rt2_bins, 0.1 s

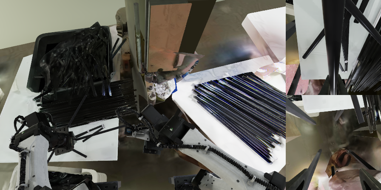R 193 -21 137, 13 27 -95, 98 -17 8, 84. L 215 309 79, 16 -17 -97, 97 21 12, 10. Camera 54 12 798, 45 -3 -89, -7 -100 0

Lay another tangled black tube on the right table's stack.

0 126 139 128 128 128 131 27 128 126 128 128 127 123 255
